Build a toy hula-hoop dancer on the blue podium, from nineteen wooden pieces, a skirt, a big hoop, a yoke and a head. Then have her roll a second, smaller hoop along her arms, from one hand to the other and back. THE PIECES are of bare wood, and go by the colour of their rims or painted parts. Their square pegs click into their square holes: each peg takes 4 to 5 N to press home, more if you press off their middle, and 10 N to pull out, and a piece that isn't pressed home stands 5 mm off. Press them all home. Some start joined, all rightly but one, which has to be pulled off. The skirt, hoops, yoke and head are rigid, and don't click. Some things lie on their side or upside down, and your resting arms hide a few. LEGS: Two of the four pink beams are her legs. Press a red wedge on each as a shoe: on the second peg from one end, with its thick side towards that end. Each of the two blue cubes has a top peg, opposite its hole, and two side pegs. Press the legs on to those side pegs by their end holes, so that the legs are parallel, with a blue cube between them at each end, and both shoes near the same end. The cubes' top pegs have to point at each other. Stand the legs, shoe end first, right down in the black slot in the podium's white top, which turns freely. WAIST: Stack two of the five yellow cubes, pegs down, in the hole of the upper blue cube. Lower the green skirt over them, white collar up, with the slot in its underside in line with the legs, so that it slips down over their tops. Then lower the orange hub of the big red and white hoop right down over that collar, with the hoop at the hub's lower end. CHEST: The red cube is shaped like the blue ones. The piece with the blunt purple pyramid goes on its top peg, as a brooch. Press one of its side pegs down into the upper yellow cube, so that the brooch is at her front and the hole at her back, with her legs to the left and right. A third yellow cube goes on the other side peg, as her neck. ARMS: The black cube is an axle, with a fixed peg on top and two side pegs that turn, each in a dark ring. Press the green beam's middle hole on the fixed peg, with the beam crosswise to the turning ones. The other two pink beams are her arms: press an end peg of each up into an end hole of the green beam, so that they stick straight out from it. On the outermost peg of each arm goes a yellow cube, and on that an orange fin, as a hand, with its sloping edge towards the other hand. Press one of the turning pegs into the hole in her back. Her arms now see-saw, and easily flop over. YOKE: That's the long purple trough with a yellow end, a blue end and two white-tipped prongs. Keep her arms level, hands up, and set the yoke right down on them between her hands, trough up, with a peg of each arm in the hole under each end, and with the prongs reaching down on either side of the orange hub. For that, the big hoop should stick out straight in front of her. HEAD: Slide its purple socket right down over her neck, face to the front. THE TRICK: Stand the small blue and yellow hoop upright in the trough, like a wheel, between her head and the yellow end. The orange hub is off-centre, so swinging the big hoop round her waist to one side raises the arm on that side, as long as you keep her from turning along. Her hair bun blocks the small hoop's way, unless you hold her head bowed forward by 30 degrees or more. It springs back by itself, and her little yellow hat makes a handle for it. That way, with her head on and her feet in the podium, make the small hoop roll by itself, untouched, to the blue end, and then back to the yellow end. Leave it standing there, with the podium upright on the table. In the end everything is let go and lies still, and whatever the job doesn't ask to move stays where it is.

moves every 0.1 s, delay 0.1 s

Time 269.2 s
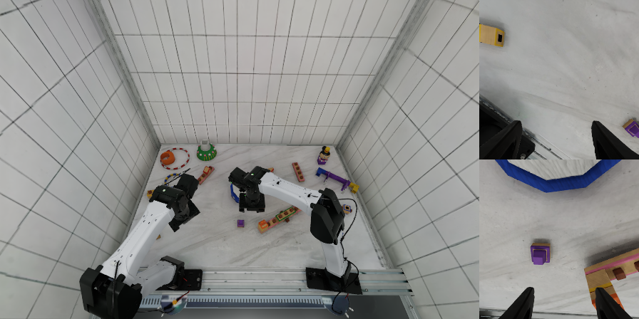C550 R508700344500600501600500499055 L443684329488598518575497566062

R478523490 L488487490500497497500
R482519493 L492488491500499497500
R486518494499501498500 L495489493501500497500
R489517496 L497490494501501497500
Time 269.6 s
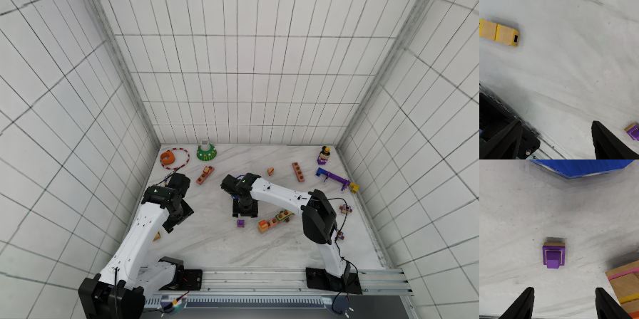C550 R502705341501600500600499498055 L438682327487598516571498570062

R491517496 L498491495501501497500
R492516495 L498491496502501497500
R493516495 L499491497502501497500
R495518494 L500491497502501497500
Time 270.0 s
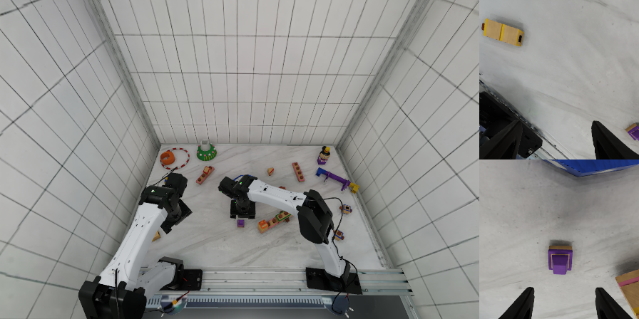C550 R500708341500600500600500498055 L437682327487598515570498571062

R497519495 L501491497502501497500
R499519494499500497500 L501492497502501497500
R500518494498500497500 L501492498502501498500
R501516494498500497500 L502492498502501498500
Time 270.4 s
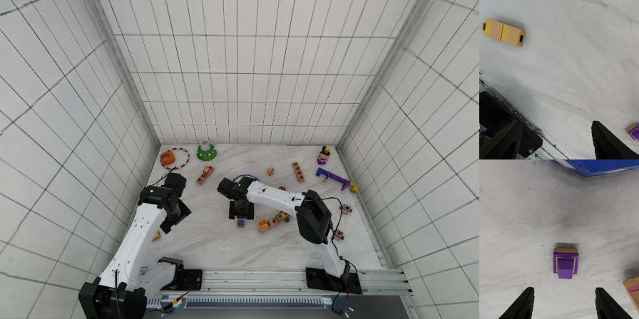C550 R499709341499600501600501498055 L437681327488598515570498571062

R501514494498500497500 L502492498502502498500
R502513494498500496500 L502492498502502498500
R502513494498500496500 L501492498502501498500
R502513494498500496500 L502492498502501498500
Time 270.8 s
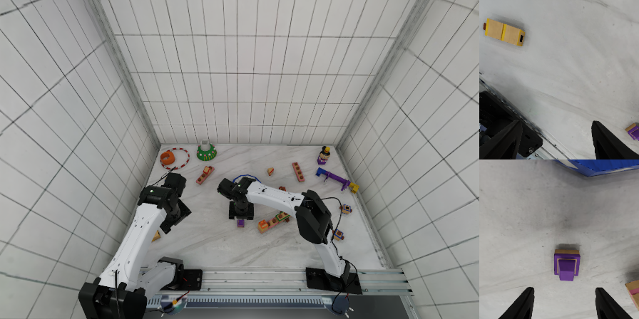C550 R498710341499600501600501498055 L436681326488598515570498572062

R502513494498500496500 L502493498502502498500
R502512494498500496500 L502493498502501498500
R502512494498500497500 L502493498502501498500
R502512494498500497500 L502493498502501498500
R502511494498500497500 L501493498502501498500
R502511494498500496500 L501493498502501498500
R502511494498500496500 L502493498502501498500
R502511494498500496500 L502493498502502498500
R502511494498500496500 L502493498502501498500
R502511494498500496500 L501493498502501498500
R502509495499500497500 L502493498502501498500
R502505496 L502493498502501498500
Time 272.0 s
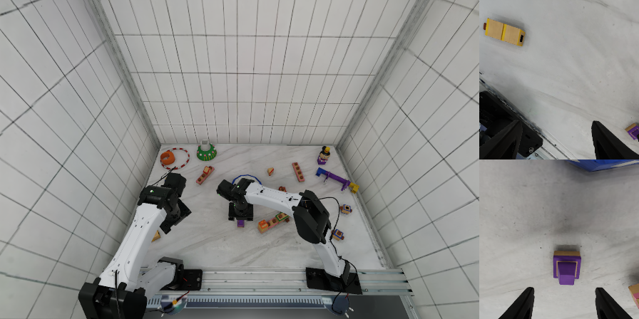C550 R498712340501600500600499498055 L436681326488598515570498572062

R503501498 L502493498502501498500
R503501499 L501493498502501498500
R504501499 L501493498502501498500
R504501499 L502494498502502498500
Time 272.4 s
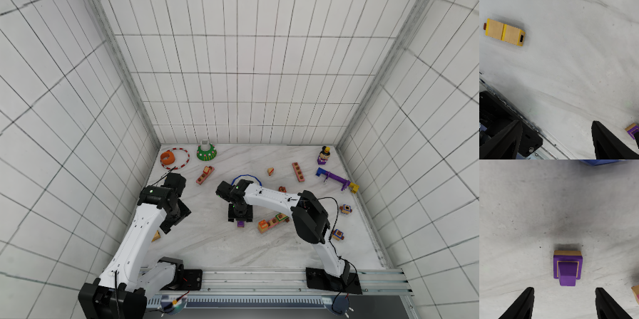C550 R498713340501600499600499498055 L436681326488598516570497572062

R503501499 L502494499501501498500
R503500500 L502495499
R503500500 L502495499
R503500500 L502496499
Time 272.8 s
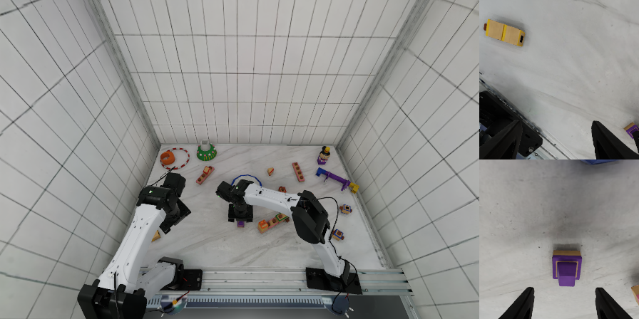C550 R498713340502600499600498498055 L436680326488598516570497571062

R503500500 L502496499
R503500500 L502496499
R502500500 L501496499
L501497499
R501498501 L501497499
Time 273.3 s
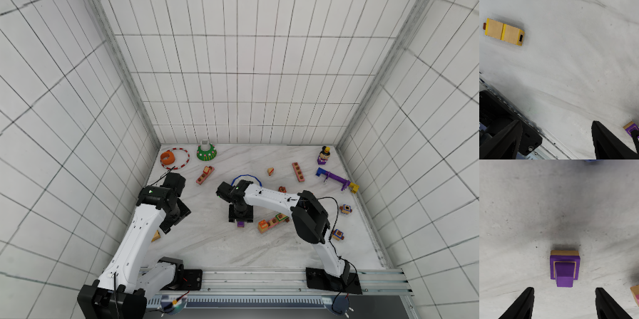C550 R499714339502600499600498498055 L437680326488598516570496571062

R500498501 L501497499
R500498501 L501497499
R500498501 L501497499
R500498501 L501497499
R500498501 L500498499
R500497501 L500498500
R500498501
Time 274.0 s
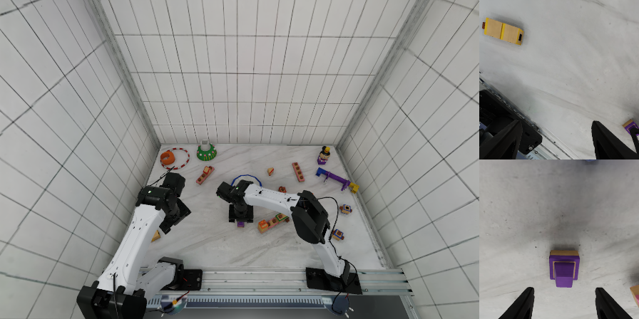C550 R499714339502600498600498498055 L437679326489598517570496571062

R500497502
R500497502
R500497502
R500504503
R501511505501501500500
R501511505
R499512505
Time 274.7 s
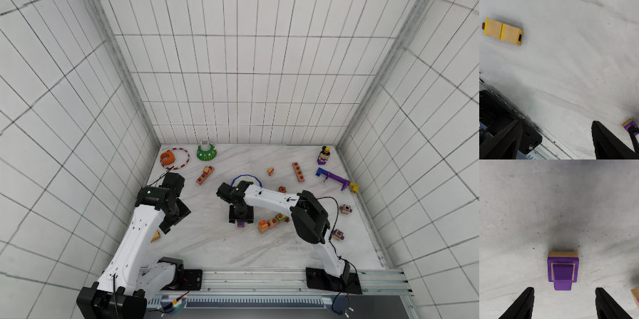C550 R499715339503600498600497498055 L437679326490598517570495571062

R498514505
R499516505
R500515504
R500515504
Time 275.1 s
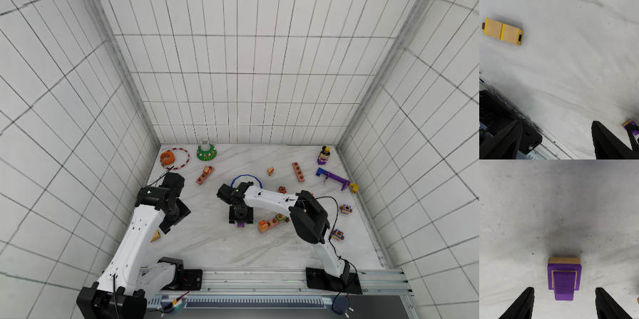C550 R499717339502600499600498498055 L437679326490598517570495571062

R500514504
R500512504
R500512504
R500513504
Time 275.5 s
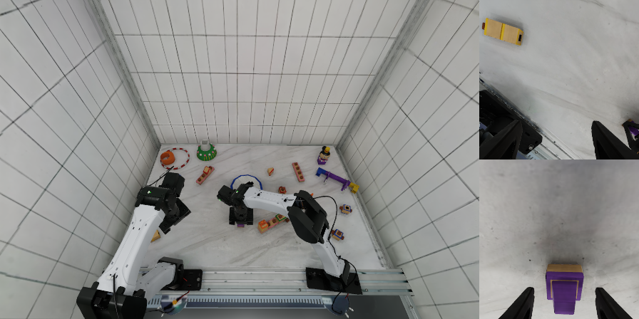C550 R499720339502600499600498498055 L437679326490598517570495571062

R500512504
R501510504
R501507504
R501506503
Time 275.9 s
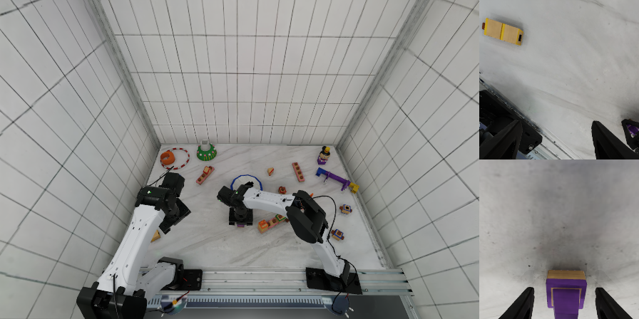C550 R499721339502600499600498498055 L437679326490598517570495571062

R501506503
R501506503
R501506503
R501506503
R502506503
R501505502
R501503502
R501502502
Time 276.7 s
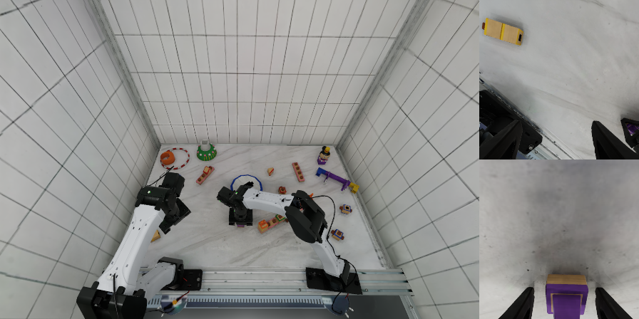C550 R499722340502600499600498498055 L437679326490598517570495571062

R501502502
R501502501
R501502501
R501502501
R501502501
R501502501
R501502501
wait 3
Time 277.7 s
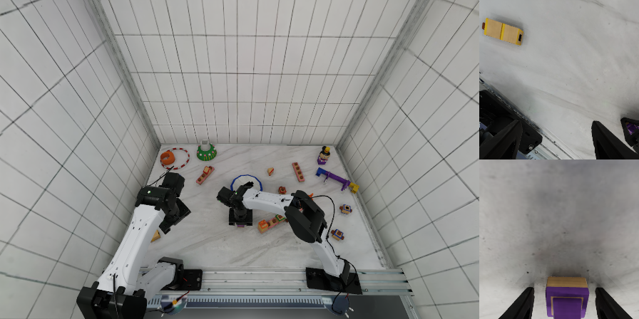C550 R499723340502600499600498498055 L437679326490598517570495571062

R501499501500500500460
R501499501500501500460
R501499501500500500463
R501499501500500500470
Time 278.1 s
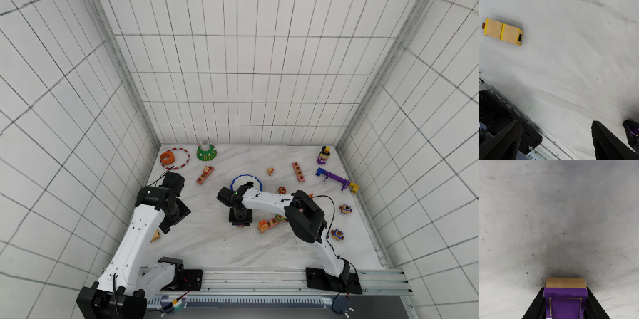C550 R499723340502600499600498498030 L437679326490598517570495571062

R500499500500500500470
R500499500500500500470
R500492500
R500486501
R502475502
R502465503
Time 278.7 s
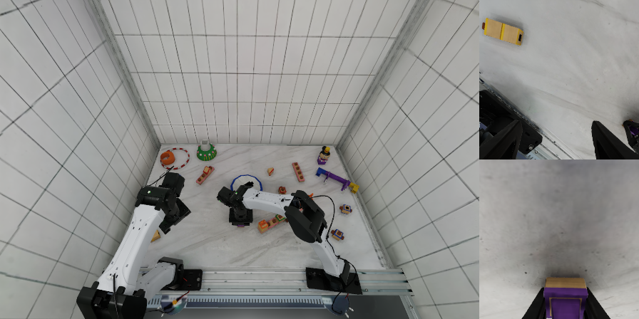C550 R499723340503600499600497498030 L437679326490598517570495571062

R507457509
R513453512501498501490
R522453518501497502490
R528453523502496502490
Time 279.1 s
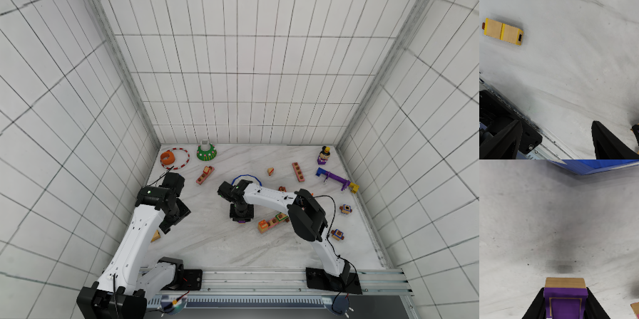C550 R501717343504600498600495496030 L437679326490598517570495571062

R524457520502495503490
R525462521502494503490
R526465521502493503490
R526467521502492503490
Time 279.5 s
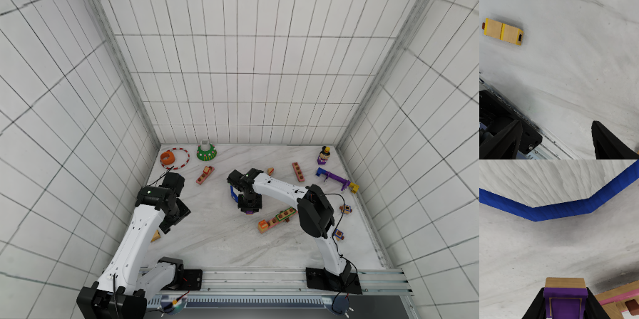C550 R510710350505600498600495496030 L437679326490598517570495571062

R529467525502493503490
R530467526503492503490
R528468524503492503490
R530470524503492503490
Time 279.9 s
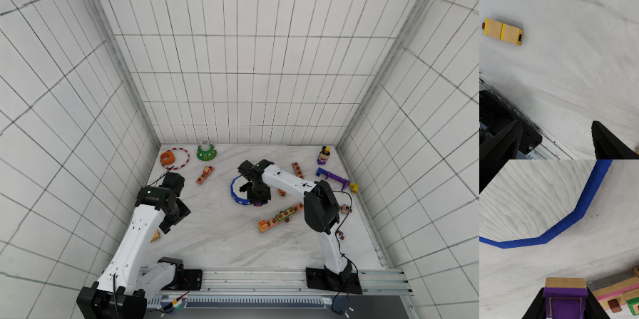C550 R519707358505600497600495498030 L437679326490598517570495571062

R530471524503491504490
R529472523503492504490
R530473524503492504490
R530474525504491504490
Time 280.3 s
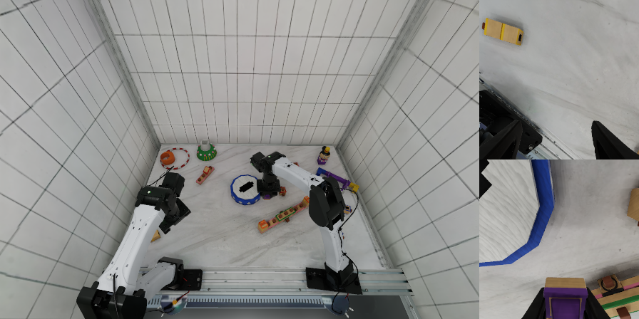C550 R531705367505600496600495501031 L437679326490598517570495571062

R528476523504491503490
R529481522503491503490
R529484522503491502490
R525488520502492502490
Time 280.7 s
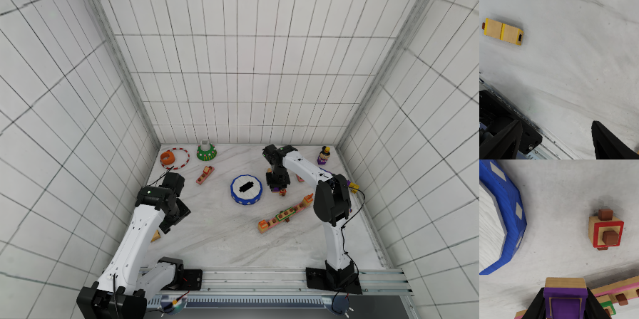C550 R541703374504600498600496503031 L437679326490598517570495571062

R521494517501493502490
R516500513501493501490
R512504509500493501490
R507503507501494501490
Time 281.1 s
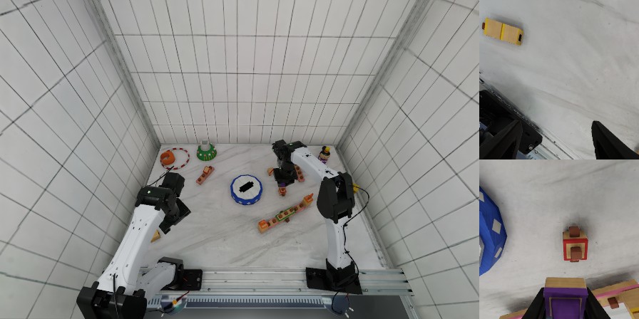C550 R550702381503600500600497506031 L437679326490598517570495571062

R504504506501495502490
R502506505501496502490
R501507504500496502490
R501508504500497502490
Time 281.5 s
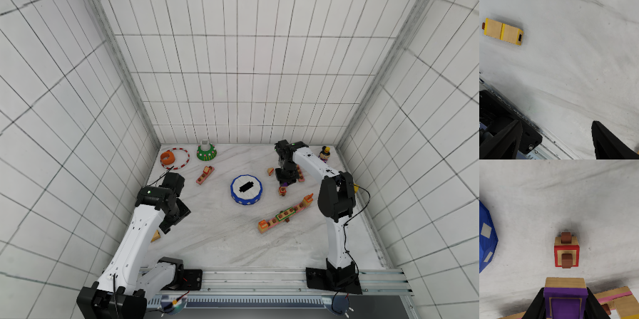C550 R552704382503600500600497509031 L437679326490598517570495571062

R500506503500497502490
R499506502500497502490
R498506502501497502490
R497504502501497502490
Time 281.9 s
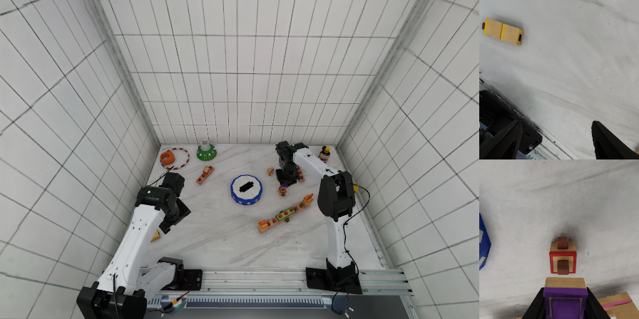C550 R553707383503600500600497509031 L437679326490598517570495571062

R497502502501497502490
R497498503501498502490
R497498502
R498498501
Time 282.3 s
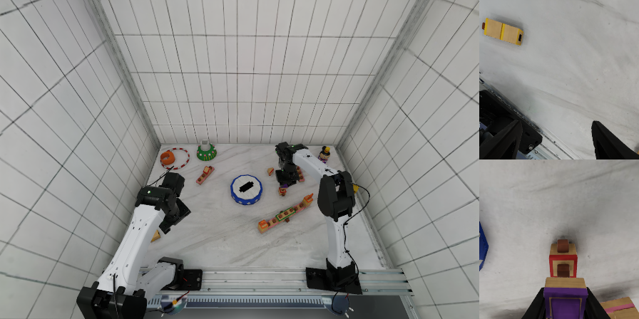C550 R553708383503600500599497510031 L437679326490598517570495571062

R497498501
R497498501
R498498501
R498498501
R497498501
R498498501
R498498501
R498498501
R498501500
R498504500501498502490
R499507499
R499504499501498502490
R498500502502498502490
R497497503503498502490
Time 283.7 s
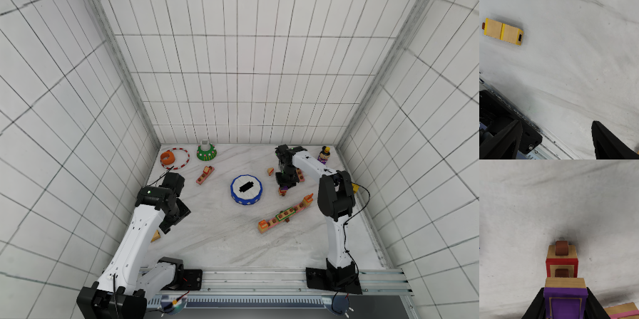C550 R554711382504600499599497510031 L437679326490598517570495571062

R497497503502498502490
R498497501502498502490
R497496501502498502490
R498497501
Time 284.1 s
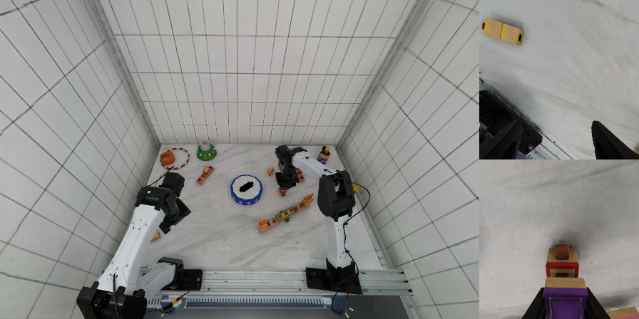C550 R554712382503600500599497510031 L437679326490598517570495571062

R498497501
R498497501
R498497501
R498497501
R498497501
R498497501
R498497501
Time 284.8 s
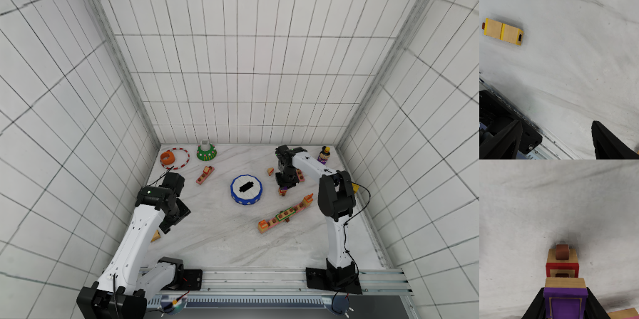C550 R554712382503600500599497511031 L437679326490598517570495571062

R498497501
R498497501
R498497500
R499497500
R499497500
R499497501
R499497501
R499497501
R499497501
R499497501
R499497501
R499497501
R498495500
R497493500501499500490
R497495500
R496496501
R497496501
R497496501
R497496501
R497496501
R497496500
R497496501
R497496501
R498496501
R498496501
